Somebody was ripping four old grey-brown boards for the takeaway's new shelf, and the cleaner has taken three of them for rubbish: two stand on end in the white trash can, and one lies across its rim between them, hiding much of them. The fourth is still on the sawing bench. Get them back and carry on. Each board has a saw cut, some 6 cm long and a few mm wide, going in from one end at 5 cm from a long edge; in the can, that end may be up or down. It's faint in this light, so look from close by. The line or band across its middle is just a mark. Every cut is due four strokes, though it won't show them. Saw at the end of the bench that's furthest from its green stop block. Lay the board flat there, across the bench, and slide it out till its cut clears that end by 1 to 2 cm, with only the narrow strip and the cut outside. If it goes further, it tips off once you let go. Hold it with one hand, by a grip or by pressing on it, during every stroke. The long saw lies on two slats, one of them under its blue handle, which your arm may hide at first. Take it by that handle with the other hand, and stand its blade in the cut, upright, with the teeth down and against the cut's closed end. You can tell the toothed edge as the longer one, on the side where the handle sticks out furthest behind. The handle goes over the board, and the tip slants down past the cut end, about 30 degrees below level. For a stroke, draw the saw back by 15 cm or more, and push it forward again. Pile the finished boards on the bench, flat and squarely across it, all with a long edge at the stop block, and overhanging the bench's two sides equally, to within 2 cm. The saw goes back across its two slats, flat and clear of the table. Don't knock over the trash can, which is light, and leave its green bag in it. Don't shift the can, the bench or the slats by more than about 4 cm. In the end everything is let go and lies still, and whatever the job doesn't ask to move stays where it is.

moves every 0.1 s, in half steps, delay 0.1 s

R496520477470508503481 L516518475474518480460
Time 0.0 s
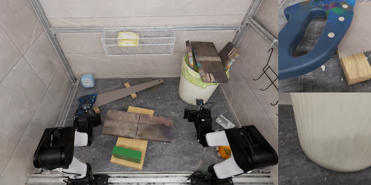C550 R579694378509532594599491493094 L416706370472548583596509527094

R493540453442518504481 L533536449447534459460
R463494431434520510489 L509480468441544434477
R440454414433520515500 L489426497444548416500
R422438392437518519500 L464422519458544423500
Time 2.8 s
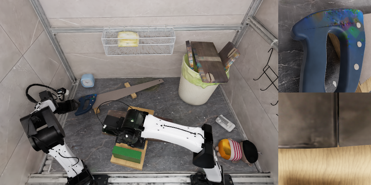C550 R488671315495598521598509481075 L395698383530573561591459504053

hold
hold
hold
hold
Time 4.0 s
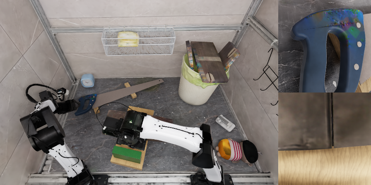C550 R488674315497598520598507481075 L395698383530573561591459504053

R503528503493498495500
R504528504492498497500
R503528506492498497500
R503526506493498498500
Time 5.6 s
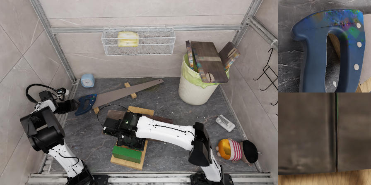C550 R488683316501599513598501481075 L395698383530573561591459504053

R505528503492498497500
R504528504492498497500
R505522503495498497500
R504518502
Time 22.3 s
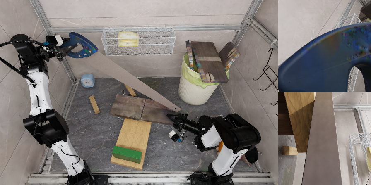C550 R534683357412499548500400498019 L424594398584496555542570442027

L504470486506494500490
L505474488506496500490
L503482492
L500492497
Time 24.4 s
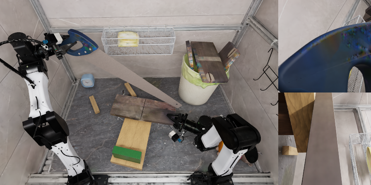C550 R534683357412499548500400498019 L426591397582494557543573446027

L543522491511502506490
L548510476515502508490
L552504459515502508490
L557500449516502509490
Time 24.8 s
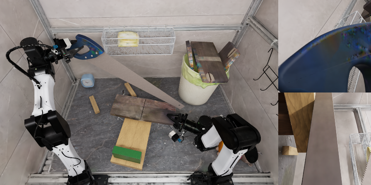C550 R534683357412499548500400498019 L431598400582495558544571445027

L557502447515504508490
L555508448514504509490
L554514452512504508490
L552518453511504506490
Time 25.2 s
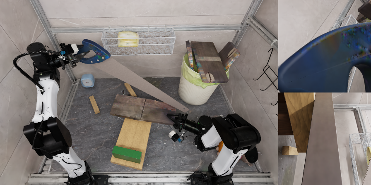C550 R534683357412499548500400499019 L438600394581495558543572446027

L552522453511504506490
L554518452512506508490
L554514455514506506490
L555512456515506508490
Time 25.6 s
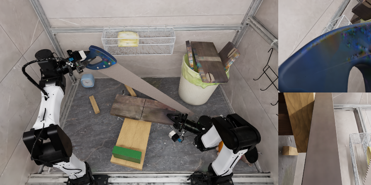C550 R534683357412499548500400499019 L446606390580496559544571445027

L556514469515506508490
L555512483514506506490
L554512492515506505490
L554512495514506504490
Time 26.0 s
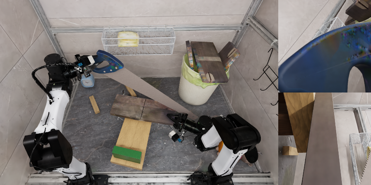C550 R534683357412499548500400499019 L453610389581496559543572445027

L553510496515504505490
L551506497517504504490
L544506490517504504490
L539510484517504504490
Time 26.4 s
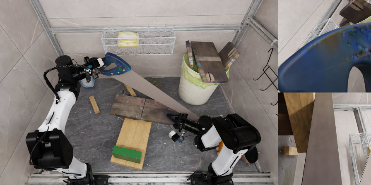C550 R534683357412499548500400499019 L461614390582497558542571444027

L530510473517504504490
L526502463517506504490
L519484461522508504490
L516466461525510504490
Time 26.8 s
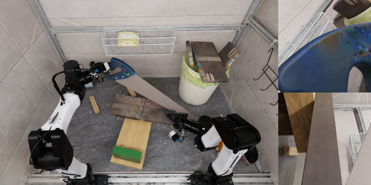C550 R534683357412499548500400499019 L465622390580500559543569441027

L513460464525510504490
L515462465524510503490
L513464467524510503490
L513466467521510503490
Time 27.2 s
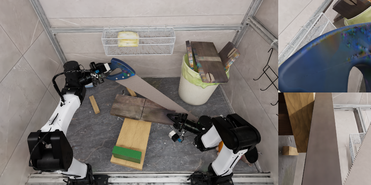C550 R534683357412499548500400499019 L465621389581500559543570442027

L513468472521510503490
L510474481517508501490
L508486488510506502490
L503498495
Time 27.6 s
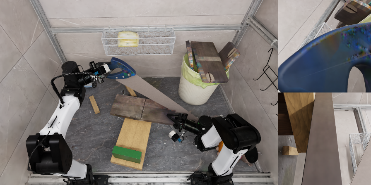C550 R534683357412499548500400499019 L466617386582495557540575448027

L501506499
L501506501
L500506503
L500506503
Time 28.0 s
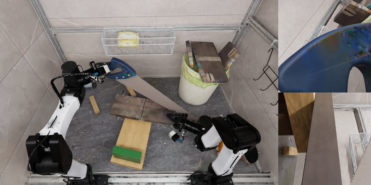C550 R534683357412499548500400499019 L466616385583495555539576449027

L500506503
L500506503
L500506503
L500506503
L500504503
L500504503
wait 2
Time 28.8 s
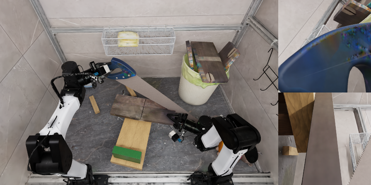C550 R534683357412499548500400499019 L466617385583495556539576448027

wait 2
L500506500503502500490
L501512501504502499490
L500526503
L501536504
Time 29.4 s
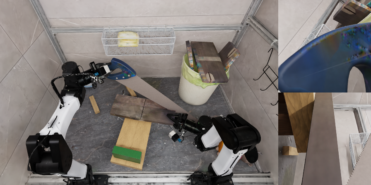C550 R534683357412499548500400499019 L466618385583495556539576448027

L500536506
L501534507503500500490
L501532504500502500490
L503530503497504503490
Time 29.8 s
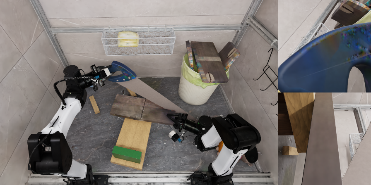C550 R534683357412499548500400499019 L466622385583494556541575448027

L483516505496508501490
L461506505494510503490
L421480511493512501490
L384452518493514501490
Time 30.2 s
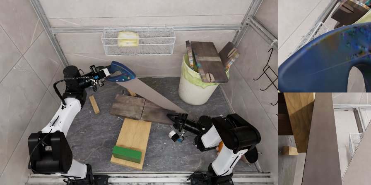C550 R534683357412499548500400499019 L464621386583494556541574447027

L364430519494512500490
L363426521494512500490
L364430522492508500490
L361436528490506498490
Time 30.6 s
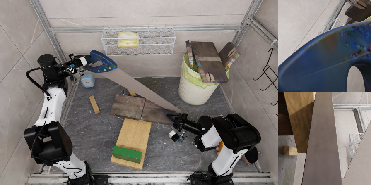C550 R534683357412499548500400499019 L442608390584494554539577449027

L379454527490502498490
L399470528492498497490
L436492525495496497490
L461506522499494499490
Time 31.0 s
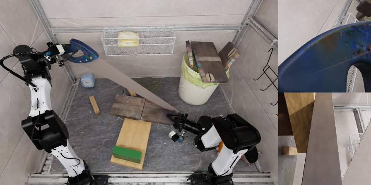C550 R534683356412499548500400498019 L424598395584494553538576448026

L495526515500492500490
L519540512503490500490
L564560502504486502490
L603564489510486505490
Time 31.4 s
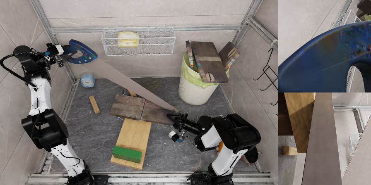C550 R534683356412499548500400498019 L424603396584494555540574446027

L627560480514486506490
L627556477514486506490
L621568483508486503490
L617578487503486500490
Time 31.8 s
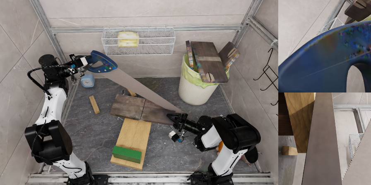C550 R534683356412499548500400498019 L448612390584494553539576448026

L595570490500488500490
L577552487500492500490
L540524488503496503490
L516510488503500503490
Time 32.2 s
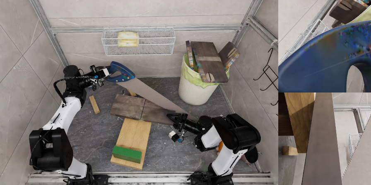C550 R534683356412499548500400498019 L466625387584495555540574446027

L481490490501504501490
L456480493499508501490
L418454501497510500490
L383430508497512500490
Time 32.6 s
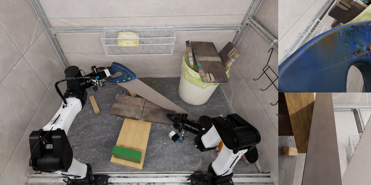C550 R534683356412499548500400498019 L464623387583495555540574446027

L365422516497512500490
L361430522492510497490
L361436528489508497490
L361438530489504497490
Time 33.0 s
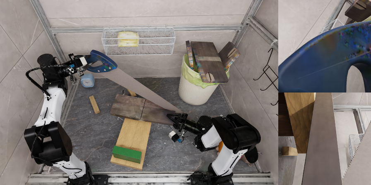C550 R534683356412499548500400498019 L442608390584494553538577449026

L381450529490502498490
L399464526493498498490
L436490522496496498490
L459506523499494499490
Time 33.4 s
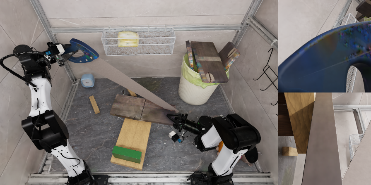C550 R534683356412499548500400498019 L424598395584494553538576448027

L496528517500492500490
L520540514504488502490
L562562503504486502490
L601566490510486505490
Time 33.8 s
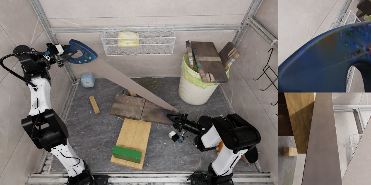C550 R534683356412499548500400498019 L424602396584495554540573445027

L626562482514486506490
L626560479514486506490
L621564483508484503490
L617566487504484502490
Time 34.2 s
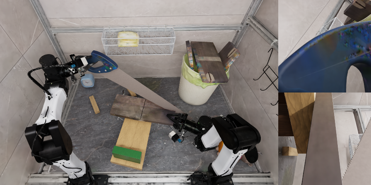C550 R534683356412499548500400498019 L448613390584494553539576447027

L597554486500490500490
L579536483500496500490
L536514489
L510500493504496502490
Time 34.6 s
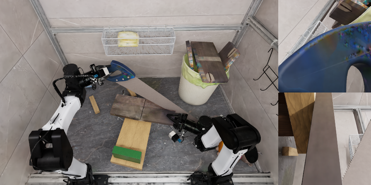C550 R534683356412499548500400498019 L466623387584496554539574445027

L497492494506496500490
L496490496506496500490
L496490496506496500490
L496490496506496500490
L496490496
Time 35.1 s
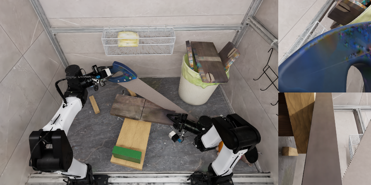C550 R534683356412499548500400498019 L467623386584496554539574445027

L496492498
L496496501
L497498503
L497498503
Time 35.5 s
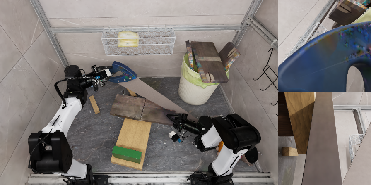C550 R534683356412499548500400498019 L467623386583495555539575447026

L497498503
L497498503
L497498503
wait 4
L482494500497506500490
L463488501494510500490
L422464508493512498490
